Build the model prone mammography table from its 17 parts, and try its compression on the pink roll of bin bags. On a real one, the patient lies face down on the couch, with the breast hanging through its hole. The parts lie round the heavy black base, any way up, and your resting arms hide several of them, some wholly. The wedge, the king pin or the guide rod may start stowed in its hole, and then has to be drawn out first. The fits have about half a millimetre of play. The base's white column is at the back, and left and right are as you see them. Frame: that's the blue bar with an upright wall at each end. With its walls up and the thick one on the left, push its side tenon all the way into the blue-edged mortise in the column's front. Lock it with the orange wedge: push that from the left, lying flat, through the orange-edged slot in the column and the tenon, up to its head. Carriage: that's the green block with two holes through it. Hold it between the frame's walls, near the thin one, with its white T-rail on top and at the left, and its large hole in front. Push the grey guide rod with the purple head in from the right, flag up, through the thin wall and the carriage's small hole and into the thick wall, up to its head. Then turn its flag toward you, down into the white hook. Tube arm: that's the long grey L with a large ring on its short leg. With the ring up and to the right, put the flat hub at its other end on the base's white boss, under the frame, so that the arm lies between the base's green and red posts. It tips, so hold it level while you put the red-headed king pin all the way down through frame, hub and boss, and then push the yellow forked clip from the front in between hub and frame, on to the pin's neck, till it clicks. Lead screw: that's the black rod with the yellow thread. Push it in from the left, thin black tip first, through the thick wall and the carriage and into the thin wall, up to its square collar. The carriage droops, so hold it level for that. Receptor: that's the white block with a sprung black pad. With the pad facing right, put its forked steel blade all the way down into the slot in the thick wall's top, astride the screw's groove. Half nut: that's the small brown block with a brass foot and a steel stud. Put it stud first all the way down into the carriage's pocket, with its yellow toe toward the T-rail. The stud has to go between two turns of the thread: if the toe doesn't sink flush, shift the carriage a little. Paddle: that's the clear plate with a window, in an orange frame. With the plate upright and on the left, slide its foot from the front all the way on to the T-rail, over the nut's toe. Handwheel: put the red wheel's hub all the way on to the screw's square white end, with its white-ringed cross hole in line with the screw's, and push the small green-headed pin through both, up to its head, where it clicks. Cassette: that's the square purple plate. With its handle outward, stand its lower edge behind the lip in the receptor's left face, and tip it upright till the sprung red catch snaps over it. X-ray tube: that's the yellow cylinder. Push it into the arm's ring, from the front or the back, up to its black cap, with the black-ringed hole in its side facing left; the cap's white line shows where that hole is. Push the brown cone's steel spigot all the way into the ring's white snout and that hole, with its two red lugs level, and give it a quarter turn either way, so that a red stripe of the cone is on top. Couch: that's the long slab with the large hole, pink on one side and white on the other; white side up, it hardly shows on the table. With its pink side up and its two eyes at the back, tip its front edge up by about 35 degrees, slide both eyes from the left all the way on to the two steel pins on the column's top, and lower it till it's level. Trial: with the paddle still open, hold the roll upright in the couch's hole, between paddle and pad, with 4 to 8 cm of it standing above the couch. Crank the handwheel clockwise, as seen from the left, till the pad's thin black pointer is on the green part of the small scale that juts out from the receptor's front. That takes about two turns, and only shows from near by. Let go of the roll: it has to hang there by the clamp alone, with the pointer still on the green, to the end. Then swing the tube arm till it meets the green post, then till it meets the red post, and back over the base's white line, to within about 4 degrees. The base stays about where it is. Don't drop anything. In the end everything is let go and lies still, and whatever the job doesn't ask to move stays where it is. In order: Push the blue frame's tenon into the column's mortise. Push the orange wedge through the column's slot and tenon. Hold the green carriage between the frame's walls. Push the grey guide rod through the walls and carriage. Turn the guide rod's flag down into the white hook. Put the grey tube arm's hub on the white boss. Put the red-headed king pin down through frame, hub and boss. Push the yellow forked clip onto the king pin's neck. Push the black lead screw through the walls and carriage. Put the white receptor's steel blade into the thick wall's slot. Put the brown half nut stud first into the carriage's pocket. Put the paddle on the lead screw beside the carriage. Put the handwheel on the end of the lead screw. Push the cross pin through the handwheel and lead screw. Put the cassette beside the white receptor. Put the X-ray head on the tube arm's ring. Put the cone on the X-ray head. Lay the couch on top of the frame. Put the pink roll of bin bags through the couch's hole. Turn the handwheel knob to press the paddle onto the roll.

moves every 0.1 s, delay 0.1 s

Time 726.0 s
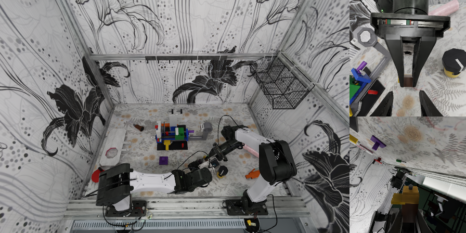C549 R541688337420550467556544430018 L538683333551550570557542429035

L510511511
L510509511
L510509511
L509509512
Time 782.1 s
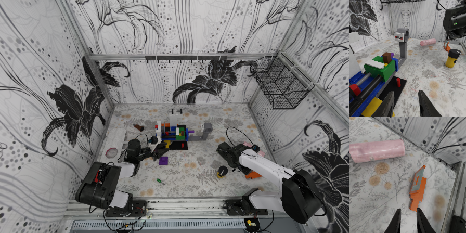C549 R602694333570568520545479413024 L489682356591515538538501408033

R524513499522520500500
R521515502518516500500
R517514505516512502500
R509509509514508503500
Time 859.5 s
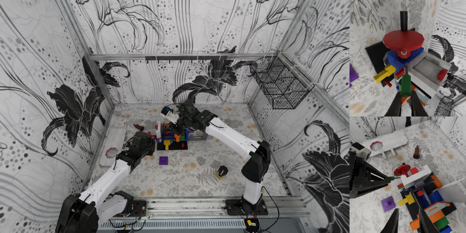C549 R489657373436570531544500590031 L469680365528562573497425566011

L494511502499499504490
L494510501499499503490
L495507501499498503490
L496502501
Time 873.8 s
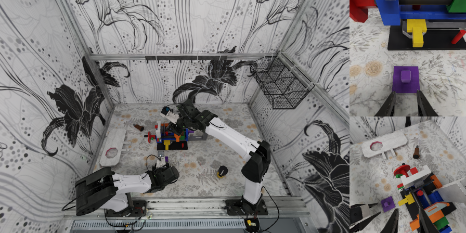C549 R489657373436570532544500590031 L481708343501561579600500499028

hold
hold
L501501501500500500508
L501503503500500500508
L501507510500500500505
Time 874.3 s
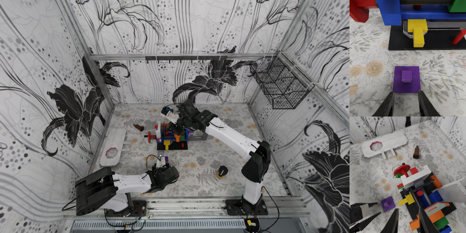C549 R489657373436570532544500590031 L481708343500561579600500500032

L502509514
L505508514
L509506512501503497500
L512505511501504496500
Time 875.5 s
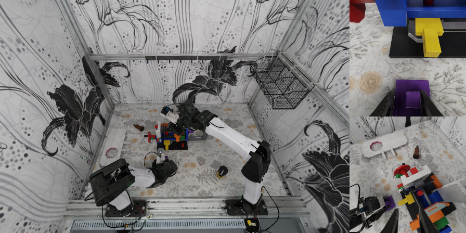C549 R489657373436570532544500590031 L479714352496560580600503503036

L510500500499503497463
L509501499499503497463
L509501499499503497485
L508501499499503497485
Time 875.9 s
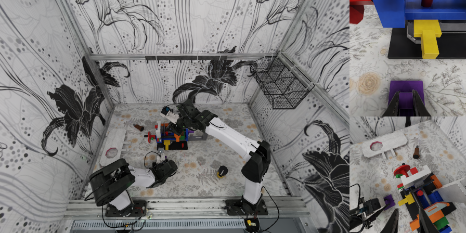C549 R489657373436570532544500590031 L479714352497560580600502502015

L507501499499502498485
L505501499
L503501499
L502501499
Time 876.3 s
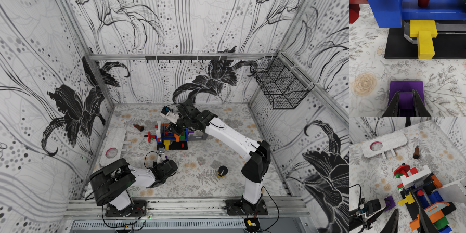C549 R489657373436570532544500590031 L480714352499560580600500501015

hold
L502490501
L503480502
L501460501499500499490
L497442500499499498490
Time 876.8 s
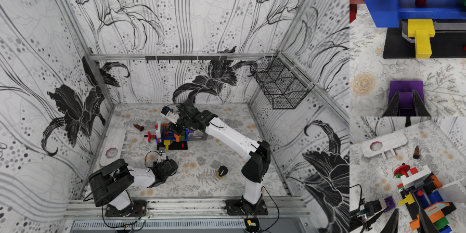C549 R489657373436570532544500590031 L481712352500562579600500500015

L488446497493498495490
L477462492485498494490
L471486489478497496490
L473498487474497497490
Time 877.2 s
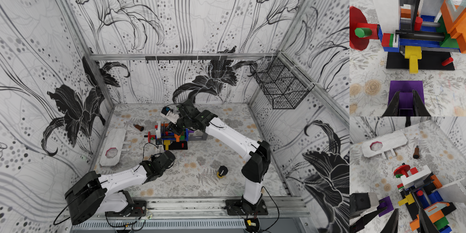C549 R489657373436570532544500590031 L480696353506565575599489502015

L480501490474496496490
L483498493474494495490
L484497496475492495490
L485497497475492495490
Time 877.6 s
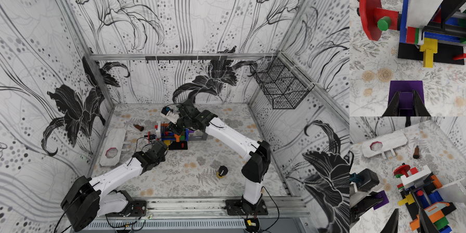C549 R489657373436570532544500590031 L474695352506580559599487509015

L484497496476491495490
L484495496476490494490
L485494496477489494490
L485492496477488493490
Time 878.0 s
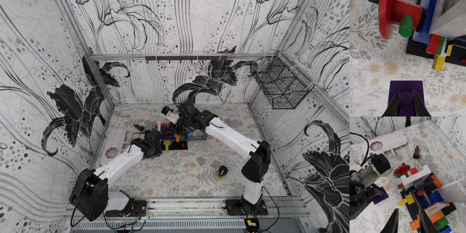C549 R489657373436570532544500590031 L469694354506593536596484524015

L485491495478488492490
L485490494478487492490
L486489494478487491490
L486488494478486490490
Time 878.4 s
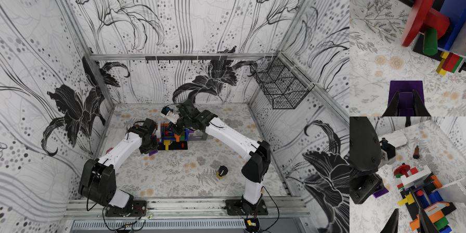C549 R489657373436570532544500590031 L465692356511598516590483540015

L486486493479486490490
L487484492479485489490
L489483492480485488490
L489483493480484488490
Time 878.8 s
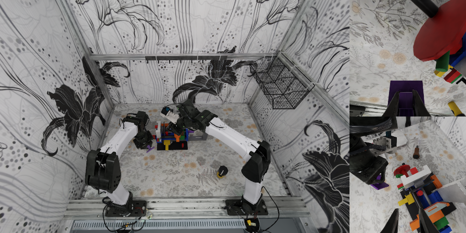C549 R489657373436570532544500590031 L461689359519598503583482554015

L490483493481484487490
L492483494481484486490
L494483495482483486490
L495483497482483485490
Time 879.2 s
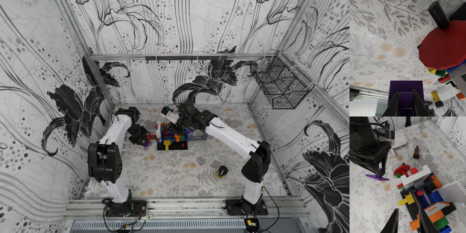C549 R489657373436570532544500590031 L457685361533594492570482569015

L496482499483482484490
L497482501483481484490
L498483502484481483490
L500483504484481483490
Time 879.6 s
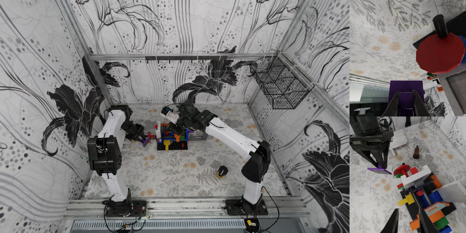C549 R489657373436570532544500590031 L454682365550586487552482583015

L501485506484481482490
L502485509485480482490
L503486511485480482490
L503486513486480481490
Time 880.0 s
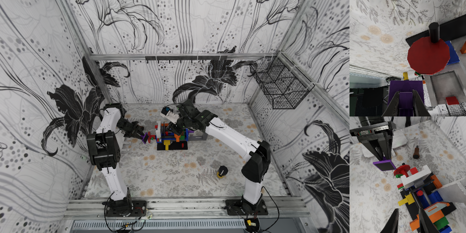C549 R489657373436570532544500590031 L453680370565575489534484593015

L503488516486480481490
L503489518486480480490
L509493521486481481490
L513495521488483482490
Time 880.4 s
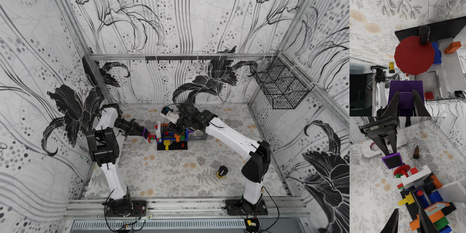C549 R489657373436570532544500590031 L453680377578562495515489598015

L514496519490485485490
L515497514493490489490
L515500508493493493490
L516502504493496495490
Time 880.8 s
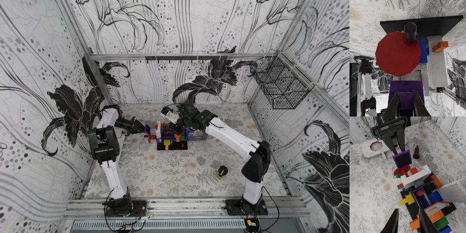C549 R489657373436570532544500590031 L455680383584553502502493600015

L514504501494497496490
L512503501494497496490
L510504500494498497490
L509502500495498497490
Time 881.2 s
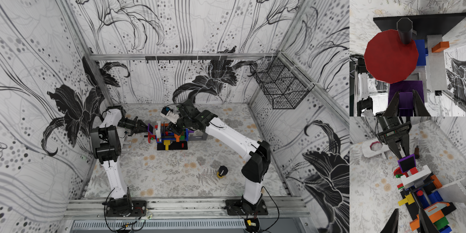C549 R489657373436570532544500590031 L459682385586552503500494600015

L510503499495498497490
L508502497495498497490
L505500496495498497490
L503498496495498497490
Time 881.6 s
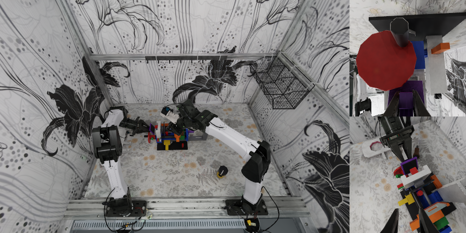C549 R489657373436570532544500590031 L461683386586551503500494600015

L503497496495498497490
L503497495495499498490
L503497495495499498490
L502497495495499498490
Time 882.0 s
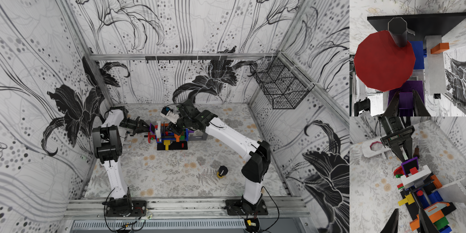C549 R489657373436570532544500590031 L462683386586551504499495600015

L502498495496499498490
L502498496497500499490
L501499497
L500499499
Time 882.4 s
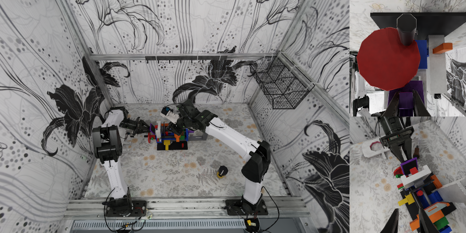C549 R489657373436570532544500590031 L462683385587550502498498600015

hold
hold
hold
hold
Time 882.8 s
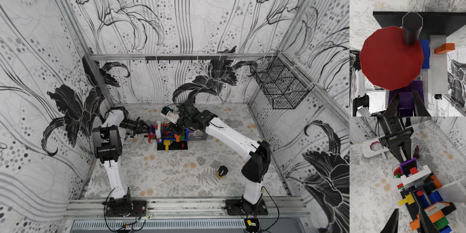C549 R489657373436570532544500590031 L462683385587550502498500600015

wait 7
L503501500500500499490
L506501500501501499490
L506501500
L505501500
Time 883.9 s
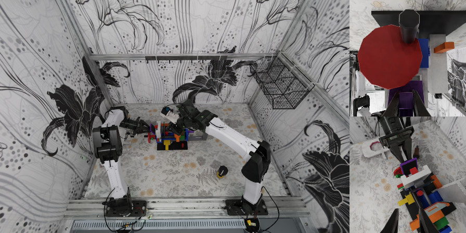C549 R489657373436570532544500590031 L463682385587550502499498600015

L503501500
hold
hold
L502501500
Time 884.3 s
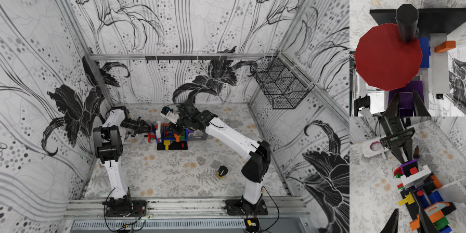C549 R489657373436570532544500590031 L464682385587550502500498600015

L503501500499499500490
L504501499
L504500500
L504499500
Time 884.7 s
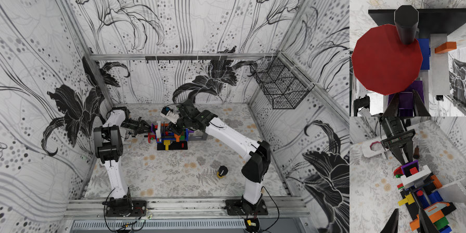C549 R489657373436570532544500590031 L464683385587549501499498600015

L504497500
L505497499
L505496499
L506496499
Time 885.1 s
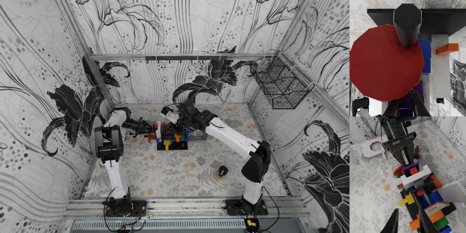C549 R489657373436570532544500590031 L466684385587549501499499600015

L508496499
L508496499
L508496499
L507496499502502501490
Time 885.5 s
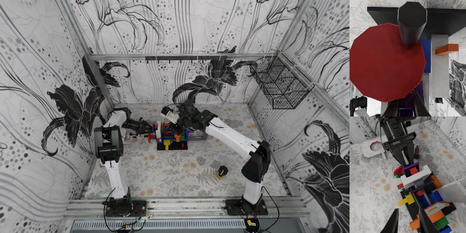C549 R489657373436570532544500590031 L466684385587549502497501600015

L507496499503502501490
L507496499503502501490
L507496499503502501490
L507496500503502501490
L506497500502502501490
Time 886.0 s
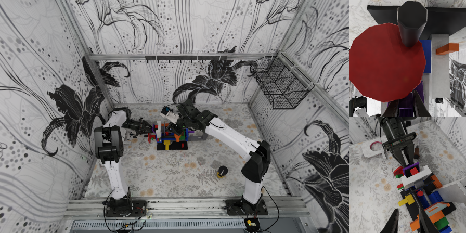C549 R489657373436570532544500590031 L466684385587549502498500600015

L503498501
L499498501
L499498501
L499498501
L499498501
L499498501
L499498501
L499498501
L499498501
L499498501
L499498501
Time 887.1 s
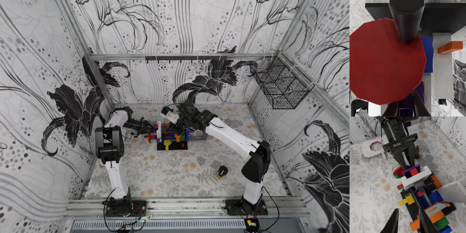C549 R489657373436570532544500590031 L468683385587550501499499600015

L499498501
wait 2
L500500500500499501490
L501501500500499504490
L502501500500499506490
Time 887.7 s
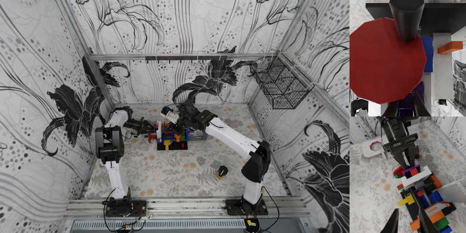C549 R489657373436570532544500590031 L468683385587550501499499600015

L502502500501499508490
L502503500501500508490
L502503500501500509490
L502504500501499509490
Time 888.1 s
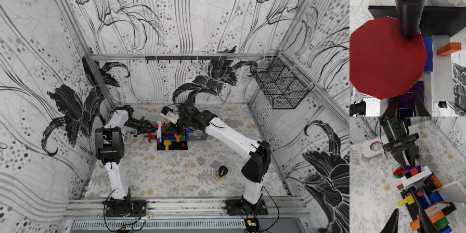C549 R489657373436570532544500590031 L468683385583555501498500600015

L502504500501499509490
L501505500501500507490
L501505500500500504490
L501505500
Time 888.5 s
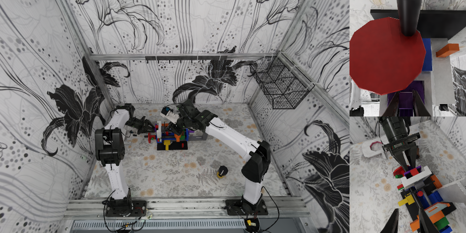C549 R489657373436570532544500590031 L469683385580560502498499600015

L501505500
L501505500
L501504500
L501504500
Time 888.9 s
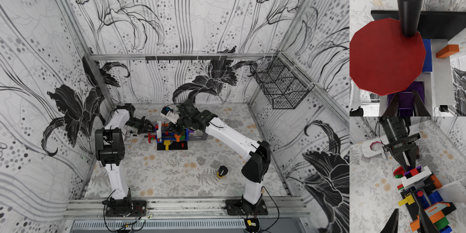C549 R489657373436570532544500590031 L469683385579561502498500600015

L500504499
L500504499
L501503499
L501503499
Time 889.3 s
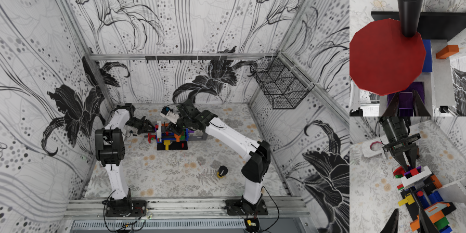C549 R489657373436570532544500590031 L469683385578562502498499600015

L500503499
L500503499
L500503499
L501503499
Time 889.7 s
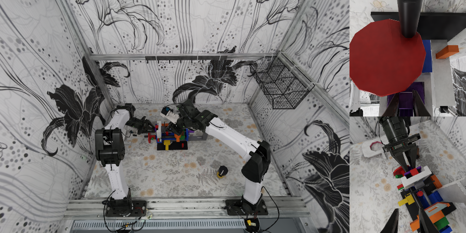C549 R489657373436570532544500590031 L469683385578562502498499600015

L500502499
hold
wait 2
L501500500500500503490
L502500501500500507490
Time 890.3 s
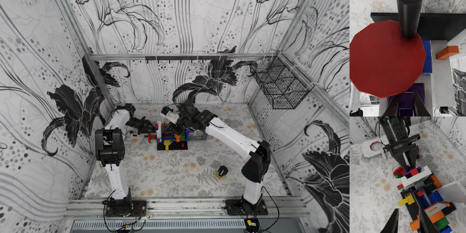C549 R489657373436570532544500590031 L469684385578562502498499600015

L502499501500500510490
L502498501500500512490
L502498501500500512490
L502498501500500512490
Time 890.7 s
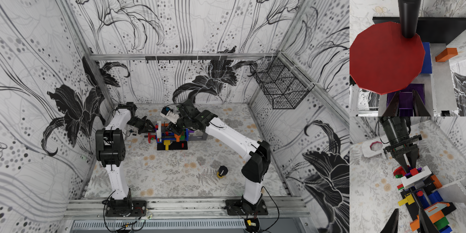C549 R489657373436570532544500590031 L469684385574567502498499600015

L502499500500500513490
L502499500500500513490
L503499500500500512490
L503499500500500511490
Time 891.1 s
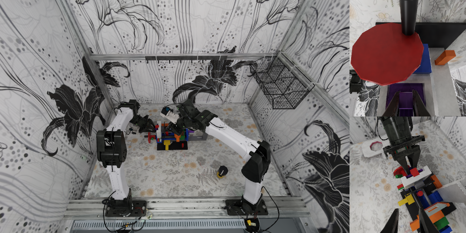C549 R489657373436570532544500590031 L469683385565576502498499600015

L504499500500500507490
L506499500500501503490
L505499500
L505499500
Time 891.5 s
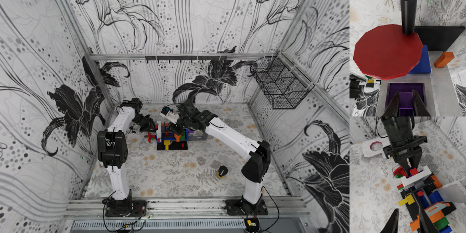C549 R489657373436570532544500590031 L470683385559581503498498600015

L505499500
L505499500
L505499500
L505499500
L505499500
L505499500
L505499500
L505499500
L505499500
L505499500
L505499500
L503500500
L501500500500500500490
L501500500500500500518
L501500500500500500518
L501500499499500500515
L495500499
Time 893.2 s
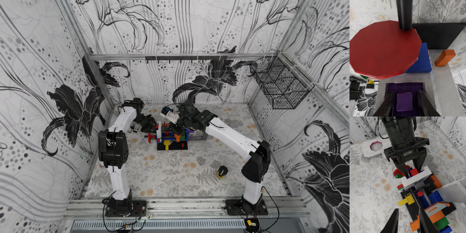C549 R489657373436570532544500590031 L472683385558581503499497600032

L495500499
L495500499
R511509492500498494500 L488489499499499500500
R522516484500497488500 L480478498
R524518483499497486500 L481476498
R532516479500496484500 L485473494504503502500
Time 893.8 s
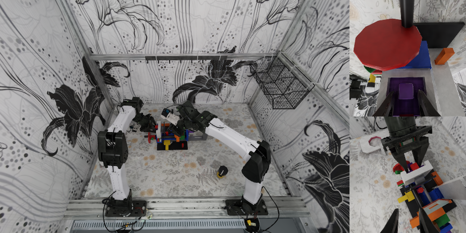C549 R490659372438572531543499590031 L471681385558581502499497600032

R535512477501495484500 L492474486506508503500
R537513475501495484500 L495473484508510504500
R538513474500494482508 L496464483513512506500
R540515473500493481508 L497460482516513507500
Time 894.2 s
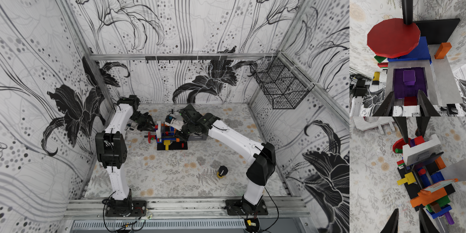C549 R499665367448581528540495591031 L468676383558581502503495600032

R538515474500493482505 L497463481515512507500
R541516471499493481515 L497465480515512508500
R541514471499492481514 L495468481516512508500
R538512472498492482507 L495472483515512508500
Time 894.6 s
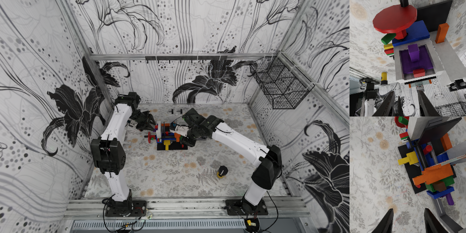C549 R510671360462589524534489593049 L470666378555583506517481597032

R540512470498491481512 L495471482516513509500
R543512469497490481512 L495473480516513509500
R541511470497490482506 L495475482515512509500
R543509470496490481500 L494474481516512509500
